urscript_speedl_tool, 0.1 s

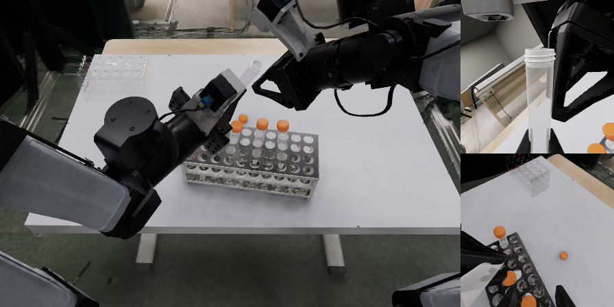R 55 342 387, -63 63 46, 60 3 80, 36. L 8 348 373, 67 -7 74, 67 47 -57, 14. Camera 549, 0 81 59, 100 0 0

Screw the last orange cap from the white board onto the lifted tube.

speedl(in_tool([-0.007, 0.077, 0.114, 0.19, -0.56, -0.42]), a=5) # right
rq_move(157) # right
speedl(in_tool([0.000, -0.001, -0.052, 0.00, 0.00, 0.00]), a=5) # left
rq_move(240) # left
